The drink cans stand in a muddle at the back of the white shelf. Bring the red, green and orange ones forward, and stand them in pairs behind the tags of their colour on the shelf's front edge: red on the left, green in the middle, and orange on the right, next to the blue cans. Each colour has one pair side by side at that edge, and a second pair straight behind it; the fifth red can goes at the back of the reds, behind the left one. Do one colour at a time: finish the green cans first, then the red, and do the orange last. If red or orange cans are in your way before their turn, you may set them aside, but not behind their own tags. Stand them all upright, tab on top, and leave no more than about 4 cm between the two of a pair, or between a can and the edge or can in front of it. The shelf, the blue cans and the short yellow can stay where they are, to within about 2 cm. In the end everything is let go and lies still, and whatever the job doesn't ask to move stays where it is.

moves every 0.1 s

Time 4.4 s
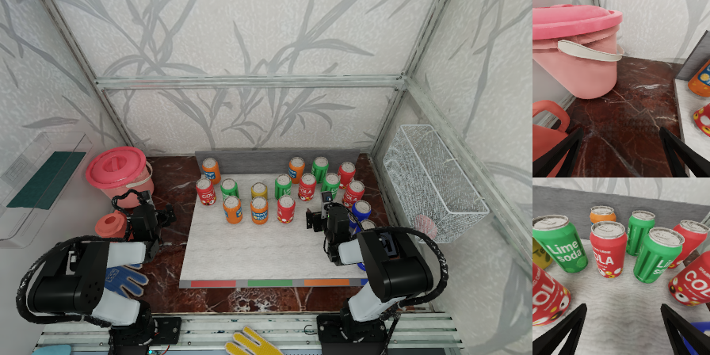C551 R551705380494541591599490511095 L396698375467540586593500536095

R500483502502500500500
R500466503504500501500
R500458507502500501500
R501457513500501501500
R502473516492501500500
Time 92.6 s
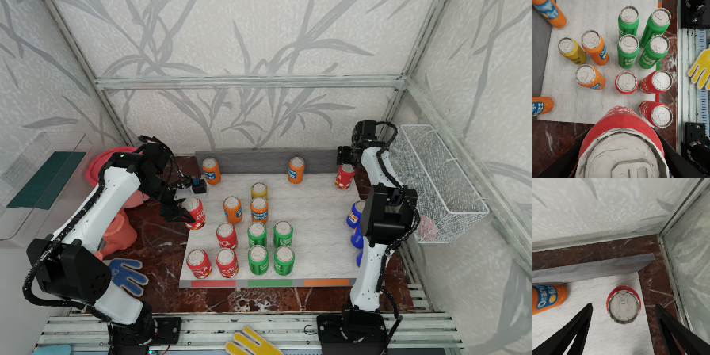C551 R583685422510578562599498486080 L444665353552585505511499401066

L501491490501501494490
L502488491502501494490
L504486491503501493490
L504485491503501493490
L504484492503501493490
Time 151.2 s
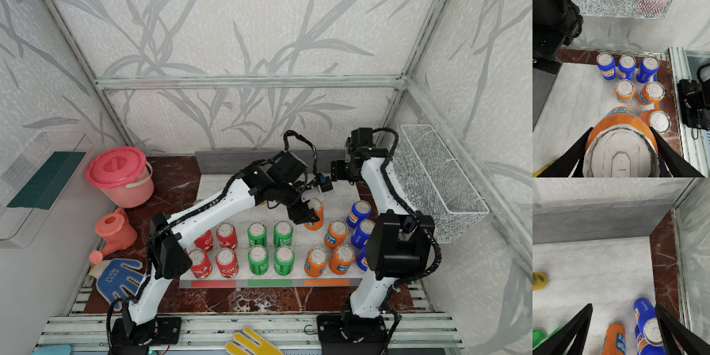C551 R570677393505586550600498494080 L536664352571570510514499401065

hold
L498498500
L498498500
L498498500
L498498500
L499498500
L499498500
L499498500
L499498500
L501508499500502503490
L504518498500505506490
L505531497500506507490
L507542496499507508490
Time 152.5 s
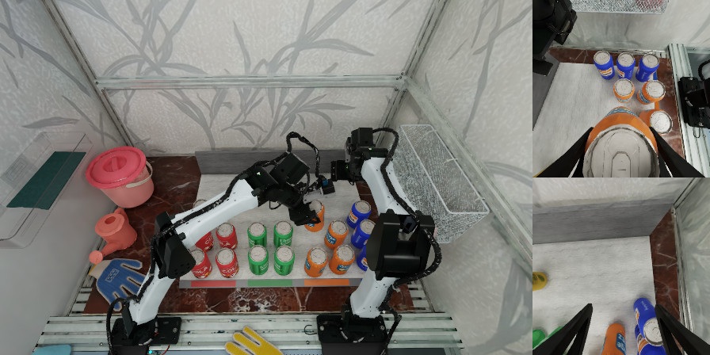C551 R570677393505586550600498494080 L537666351569572508511500401065

L505551496499506510490
L504555497499504510490
L505558499499503510490
L506557502500502510490
L506554505501501508490
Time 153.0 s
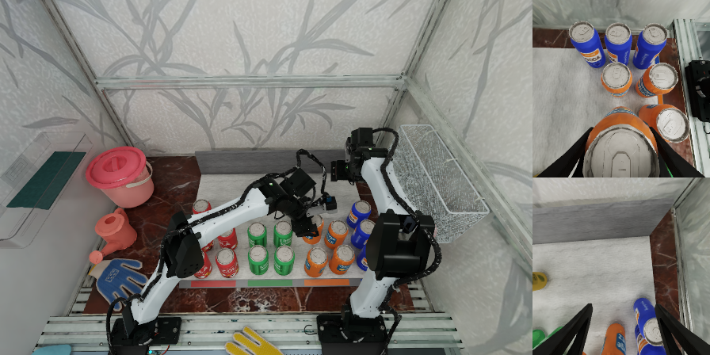C551 R570677393505586550600498494080 L538682349562578503507498400065

L505552505501500507490
L502546504502500505490
L502541504502500503490
L501534504
L502528504
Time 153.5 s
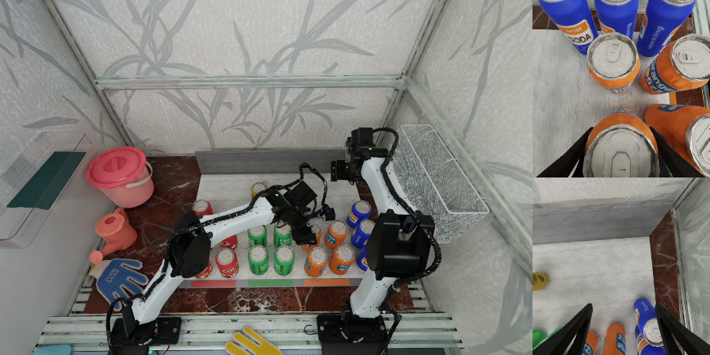C551 R570677393505586551600498494080 L539697349558581503507499400065

L500521504501500502490
L497519502500500504490
L494517501499500505514
L492517500499500506512
L492517500499500506510
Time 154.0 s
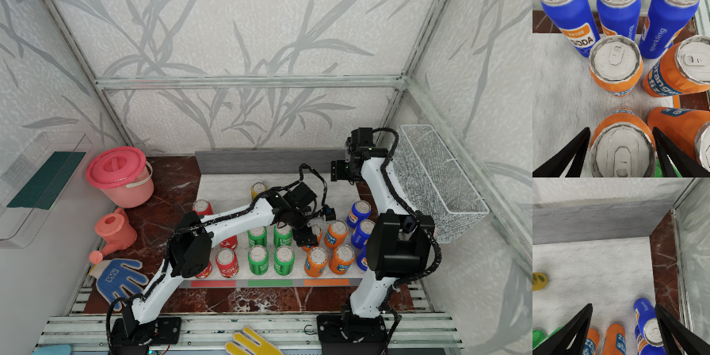C551 R570677393505586551600498494080 L540697350560580504507500400077

L491518499498500507500
L490510498498499507500
L490501498498499507500
L491477498499500504500
L491458499500500501500
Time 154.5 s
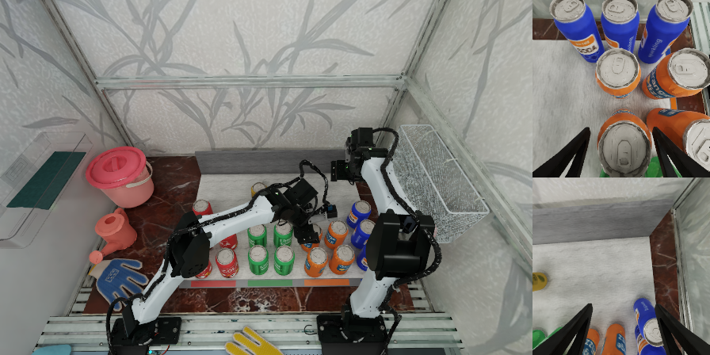C551 R570677393505586551600498494080 L541691351561579505506501400077

L486445495500500499500
L480439490499500499500
L467441481498500502500
L459444477498500504500
L452460474497500507500
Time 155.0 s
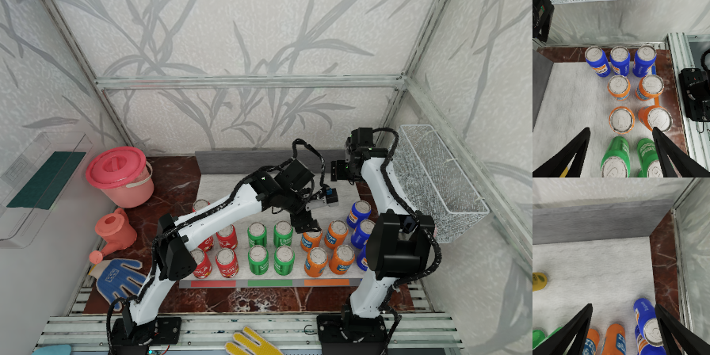C551 R570677393505586551600498494080 L536666347567574508506505400077

L451474474496500509500
L459499480494500512500
L470517487493500513500
L478528493493500513500
L480531494493499512500
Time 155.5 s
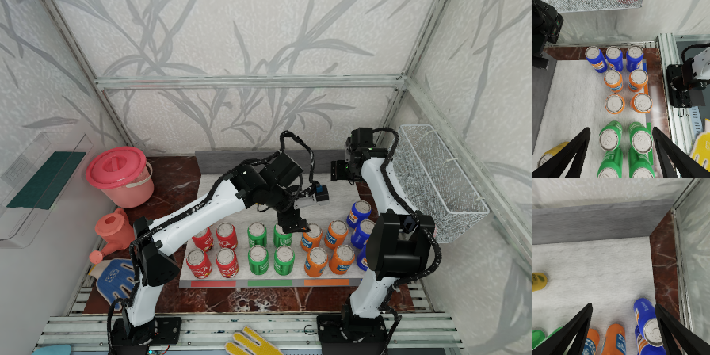C551 R570677393505586551600498494080 L528658342564576506505504400077

L482527496494499511500
L484521497495499509500
L486512499497499507500
L487512499497499506500
L487512499497499506500
